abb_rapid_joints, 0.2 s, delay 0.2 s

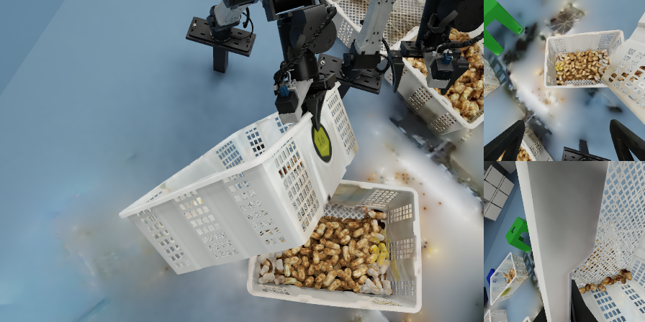R joints 38 115 147 -67 2 42, 400 93 590, 67 48 -57, 14 -83 -53, 10. L joints 20 69 105 -86 0 12, 230 293 556, 61 22 -77, 19 -97 -13, 94. Camera 735 8 1297, -30 -3 -95, -28 96 6
T_ROB_R: MoveAbsJ [37.6,114.5,147.1,-67.4,2.0,41.9], vmax, fine, tool0;
T_ROB_R: g_MoveTo 9.9;
T_ROB_L: MoveAbsJ [20.0,68.8,104.5,-85.7,0.4,11.9], vmax, fine, tool0;
T_ROB_L: g_MoveTo 94.0;

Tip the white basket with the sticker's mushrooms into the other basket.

T_ROB_R: MoveAbsJ [36.6,115.0,148.6,-59.6,-0.9,42.9], vmax, fine, tool0;
T_ROB_R: g_MoveTo 0.0;
